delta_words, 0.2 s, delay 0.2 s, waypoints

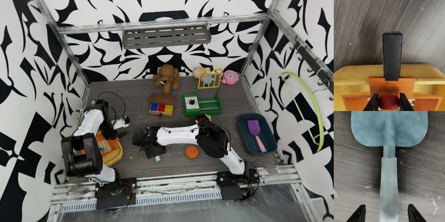R -79 904 333, -5 99 11, 94 1 34, 49. L -309 847 407, 1 100 1, 54 0 -84, 23. Camera 940, -2 83 56, 100 2 0

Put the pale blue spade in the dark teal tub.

R right 1 down 19 away 5 tipaway 1 open 1 L right 44 up 11 away 37 tipaway 2 ccw 5 tipright 2 close 4
